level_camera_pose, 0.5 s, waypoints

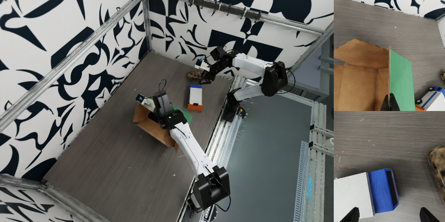R 225 822 710, -55 83 5, 32 15 93, 73. L -62 691 421, -36 68 63, 53 -41 74, 2. Camera 944, 0 87 50, 100 0 0
R556706428445583505532515593073 L485673355464568563553459574002

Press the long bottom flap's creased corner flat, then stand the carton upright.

R564708444456589508527504596091 L487665360458564565548455576000
